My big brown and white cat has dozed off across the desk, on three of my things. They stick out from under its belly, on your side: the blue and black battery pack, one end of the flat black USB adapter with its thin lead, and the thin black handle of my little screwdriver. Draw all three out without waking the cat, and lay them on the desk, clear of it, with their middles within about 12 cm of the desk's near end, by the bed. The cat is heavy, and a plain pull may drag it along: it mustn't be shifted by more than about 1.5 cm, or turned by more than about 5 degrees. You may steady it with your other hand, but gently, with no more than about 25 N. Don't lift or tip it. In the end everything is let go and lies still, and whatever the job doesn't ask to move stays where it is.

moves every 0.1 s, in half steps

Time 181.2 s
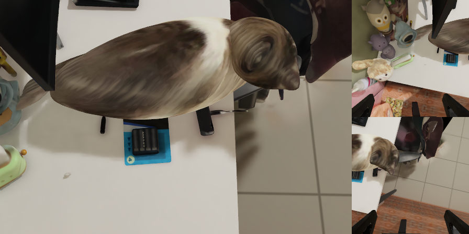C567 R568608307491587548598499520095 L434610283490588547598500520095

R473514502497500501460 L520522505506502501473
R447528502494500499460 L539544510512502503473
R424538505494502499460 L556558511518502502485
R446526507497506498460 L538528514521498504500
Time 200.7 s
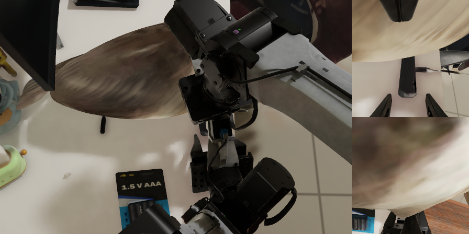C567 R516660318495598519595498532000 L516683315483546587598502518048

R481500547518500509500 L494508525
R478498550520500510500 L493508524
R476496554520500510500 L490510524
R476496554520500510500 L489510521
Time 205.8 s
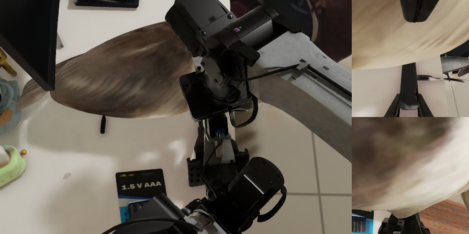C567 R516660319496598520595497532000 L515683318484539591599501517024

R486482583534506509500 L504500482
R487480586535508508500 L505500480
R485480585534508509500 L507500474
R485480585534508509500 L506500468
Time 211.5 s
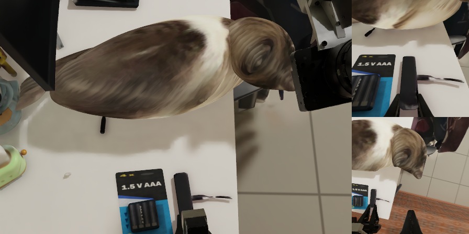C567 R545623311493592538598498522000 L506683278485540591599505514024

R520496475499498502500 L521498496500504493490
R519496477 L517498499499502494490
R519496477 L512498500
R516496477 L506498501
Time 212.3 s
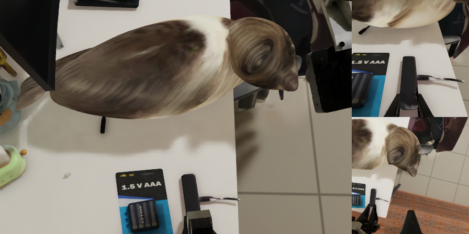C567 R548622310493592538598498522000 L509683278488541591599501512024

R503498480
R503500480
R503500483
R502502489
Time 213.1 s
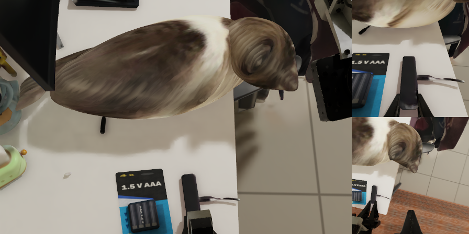C567 R549622307492592537597499523000 L509683278488541591599502512024

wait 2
L500498500501500498522
L500498500500500500522
L500500500500500500520
hold
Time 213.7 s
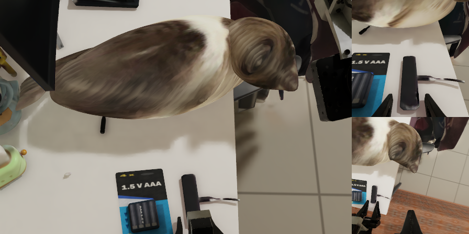C567 R549622307492592537597499523000 L509683278488541590599502512045

hold
hold
L500468500
L500438500
L480424518
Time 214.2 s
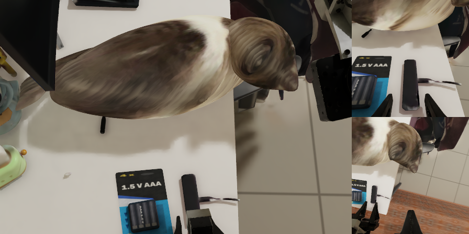C567 R549622307492592537597499523000 L509678278489541591599501512045

L459428536
L433456548499504506484
L425480550496510510484
L441486546496514507491
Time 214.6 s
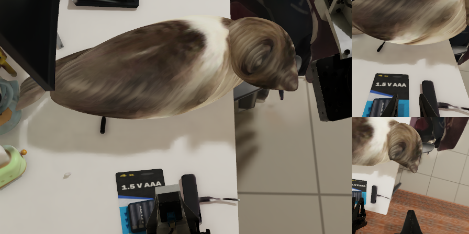C567 R549622307492592537597499523000 L496671285485542590599501516030

L455482550496518502500
L460478553498522499500
L461480551499522497500
L461488551501524498500
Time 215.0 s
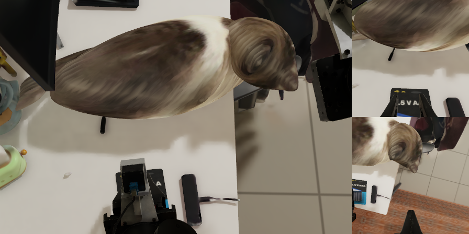C567 R549622307492592537597499523000 L485670292487545588599503513030

L463492552502524497500
L464496551502524497500
L466500552502526497500
L470506552502526497500
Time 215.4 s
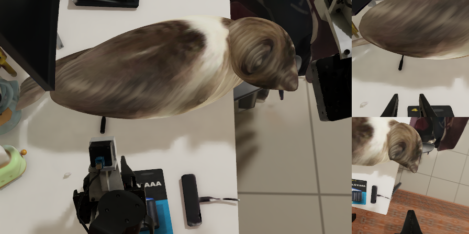C567 R548622307492592537597499523000 L474671300491548587600502510030

L472510549504526498500
L490500539507524497500
L505496538511520497500
L511496540514516497500
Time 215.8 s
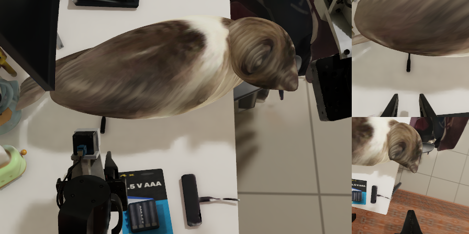C567 R548622307492592537597499523000 L469676303496552585600502503030

L505500541514512497500
L502494539515508495500
L502482539518506497500
L503478537518506497500
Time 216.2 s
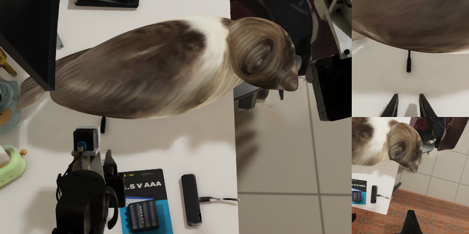C567 R548622307492592537597499523000 L468681306498553585600502501030

L502482534517506496500
L500486531515504498500
L500488531514504497500
L501484529514504497500
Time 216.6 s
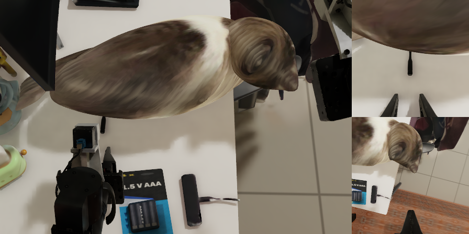C567 R548622307492592537597499523000 L467682308499552585600501501030

L502478527515504498500
L505476522514504499500
L505478519513504498500
L504480517513504498500
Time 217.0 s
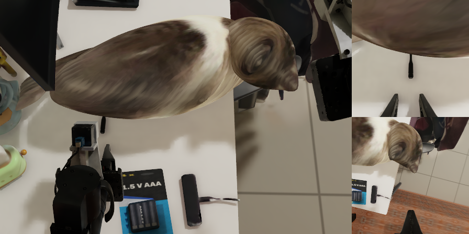C567 R548622307492592537597499523000 L467682309499551586600501500030

L504480517511504497500
L503482514510502499500
L503486511507502500500
L501492506
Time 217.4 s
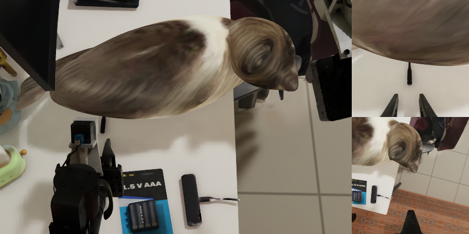C567 R548622307492592537597499523000 L468680311501547588600501499030

hold
hold
L498504499
L498504499
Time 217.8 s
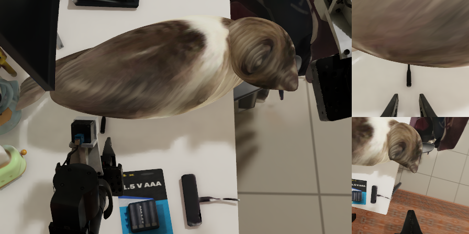C567 R548622307492592537597499523000 L468679311501547589600501499030

L499504497
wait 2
L500510512503500499500
L501516522506500499500
L501514524507500500500
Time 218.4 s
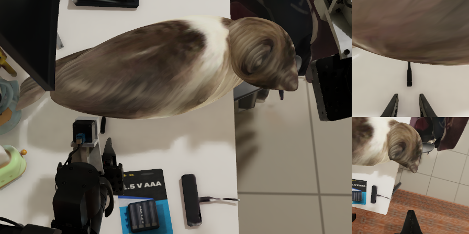C567 R548622307492592537597499523000 L468683312501547588600501499030

L502502527510500499500
L503494525507500500500
L501496524
L500500519
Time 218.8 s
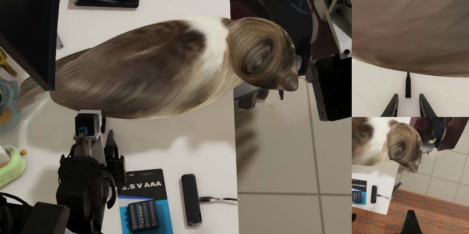C567 R548622307492592537597499523000 L468683316501544590600500499030

L500504512
L499510509
L500508512
L500508512
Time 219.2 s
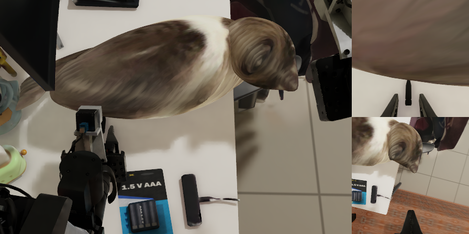C567 R548622307492592537597499523000 L468683318501544590600500499030

L499508506
L500508500
L499508497
L499508497
L499508497
L499508497
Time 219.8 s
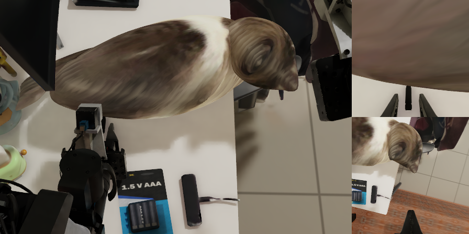C567 R548622307492592537597499523000 L468683319501543590600500499030

L499508497
L499508497
L500508496
L500508496
L500508496
L500508496
L500508496
L500506496
L500506496
L500506496
L500506496
L499506497
L500506496
L499506497
L499506497
L500506496
L499506497
L499506497
L499506497
L499506497497500501470
L499506497497500501470
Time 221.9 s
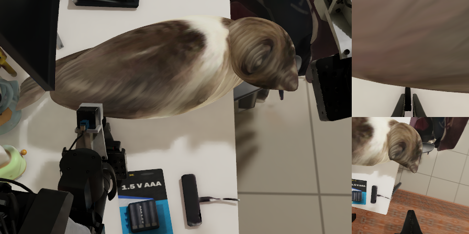C567 R548622307492592537597499523000 L468683319502543590600500498010

L498506496497498501488
L498506496498498499492
L498504496500500500492
L498504496500498500492
L498502492
L498496487
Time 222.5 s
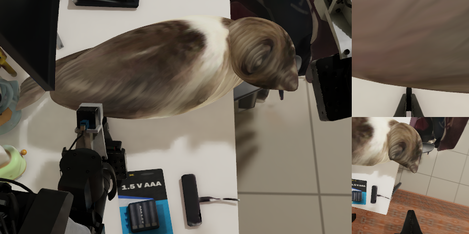C567 R548622308492592537597499523000 L468683319501543590600500498008

L498496480
L496496476
L496494476
L498494485
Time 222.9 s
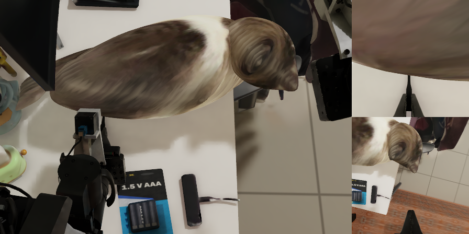C567 R548622308492592537597499523000 L468683317501543590600501499008

L499494490
L500494496
L500494496
L500494496
L500494496
L500494496
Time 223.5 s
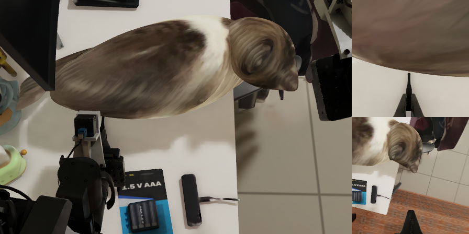C567 R548622308492592537597499523000 L468683316500543590600501499008

L501494498
L502494501
L501494503
L501496503
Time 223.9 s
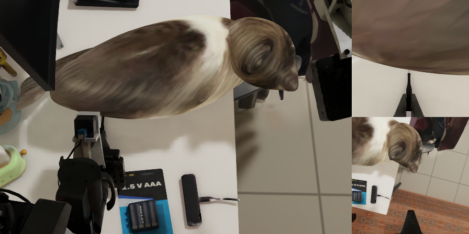C567 R548622308492592537597499523000 L468683315500544590600501500008

hold
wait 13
L501492484
L500488465
L499484445500508500492
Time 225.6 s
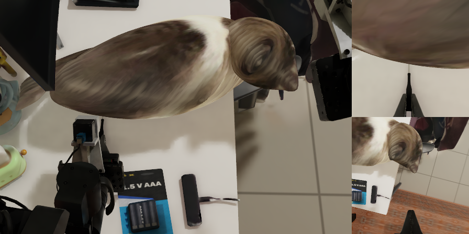C567 R548622308492592537597499523000 L467683312500545589600501499008

L498478435501514498492
L494474442503528499492
L490472452504542500492
L492470460509552501492
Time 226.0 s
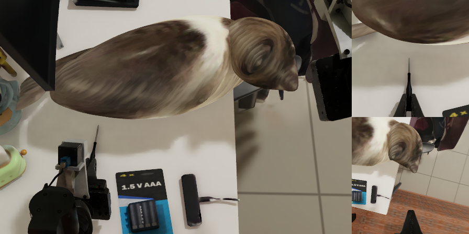C567 R548622308492592537597499523000 L463682301509550586600499491008

L503468462511560502492
L510468457513568501492
L511466452513572501492
L507470443516574501492
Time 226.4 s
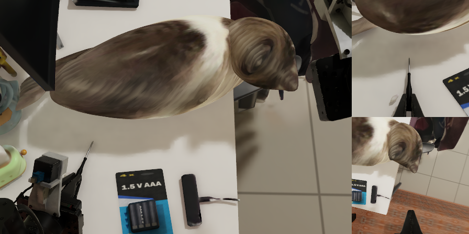C567 R548622308492592537597499523000 L458681294529551581595496469008

L506474438516574501492
L515474457518560502492
L515476460518556502492
L514478459518550502492
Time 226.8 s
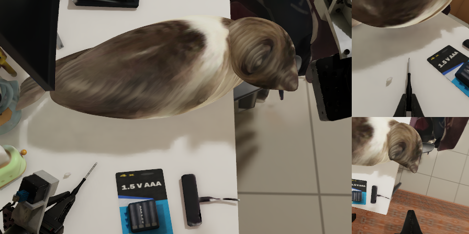C567 R548622308492592537597499523000 L457681286548550572585494448008

L497478463518544502492
L497480467518538502492
L509484475516532501492
L513496482515522498492
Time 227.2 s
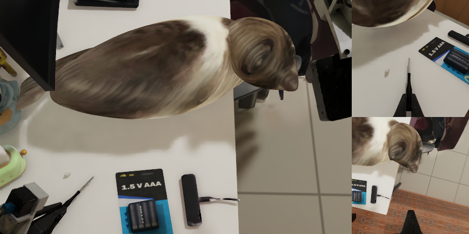C567 R548622308492592537597499523000 L455680281558549565577495436008

L511500493514516499492
L504502505516510501492
L498500511516506501492
L495498516518504502492
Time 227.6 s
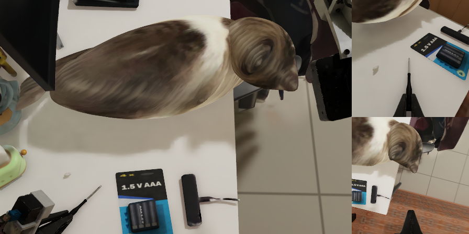C567 R548622308492592537597499523000 L457683279561549562574493433008

L494500517518504502492
L492502516517504503492
L492500514516502505492
L490498513515502507492
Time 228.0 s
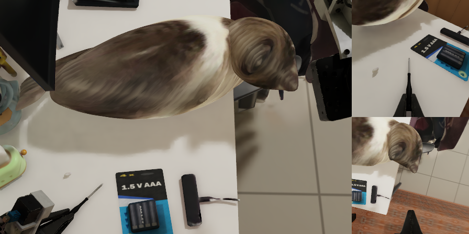C567 R548622308492592537597499523000 L457683279563546563573493432008

L491498511512502507492
L492498509512502507492
L491498511510500506492
L491498511510500506492
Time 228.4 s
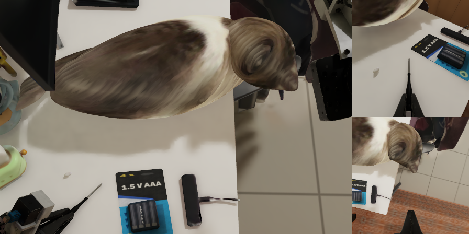C567 R548622308492592537597499523000 L457683280562546564573495432008

L492498509509500505492
L495498504508500502492
hold
hold
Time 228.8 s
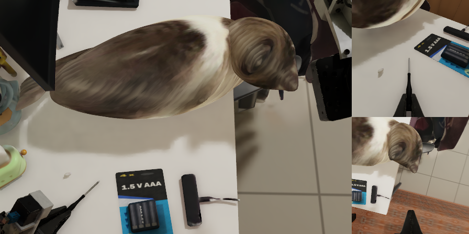C567 R548622308492592537597499523000 L456683281561545565574499432008

hold
L503498499
L503498499
L503498499
hold
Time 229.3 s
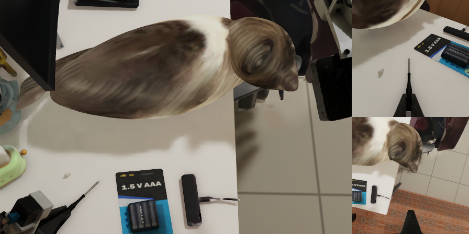C567 R548622308492592537597499523000 L456683281561545565573499432008

hold
hold
hold
hold
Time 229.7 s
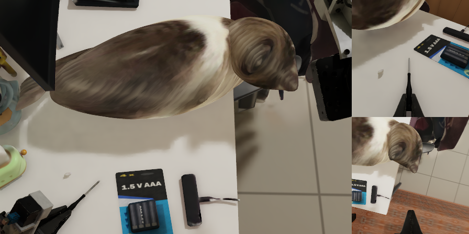C567 R548622308492592537597499523000 L456683281561544566573499432008

L500500500498500499526
L500500500498500499526
L500500500499500502520
hold
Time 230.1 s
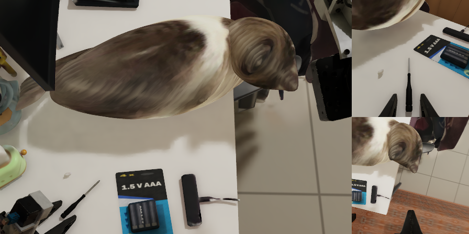C567 R548622308492592537597499523000 L456683281561544566573499432033

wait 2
L499470502
L499440502
L498398503
L498374503
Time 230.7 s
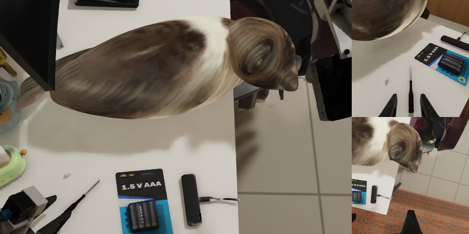C567 R548622308492592537597499523000 L455672282560543567573504432033

L502376497493500496500
L510390487487500490500
L514436485484500488500
L512470484487500490500
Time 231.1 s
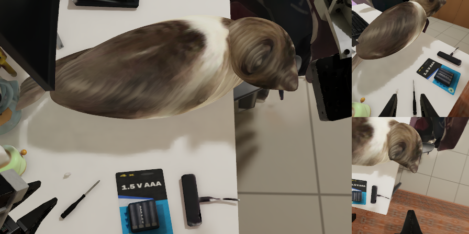C567 R548622308492592537597499523000 L455656282560544567573503432033

L510492487490500494500
L506494494495500497500
L500492500
L498492503
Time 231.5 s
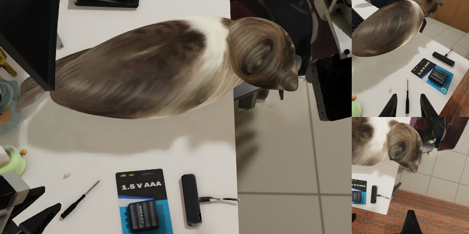C567 R548622308492592537597499523000 L457657280562544565573497432033

L498492503
L497492505
L495494504
L496498502
